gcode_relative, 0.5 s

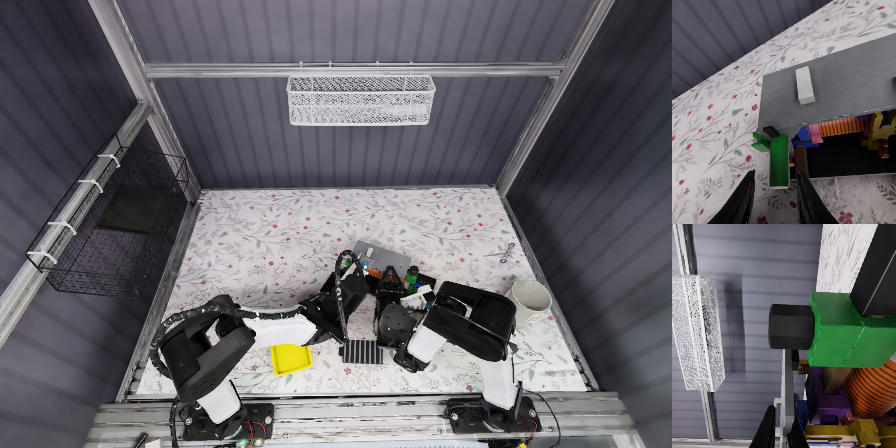R 324 -93 116, 99 -15 -1, -2 -5 -100, 11. L 321 19 111, 87 -21 -45, -40 -84 -36, 32. Camera -123 62 872, 63 -1 -78, -2 -100 0

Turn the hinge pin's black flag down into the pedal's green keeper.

T1 G91 G1 X0.0 Y0.0 Z0.0 A0.0 B0.0 C0.0 S9.7
T2 G91 G1 X6.3 Y1.2 Z-5.8 A0.3 B0.1 C0.2 S31.7
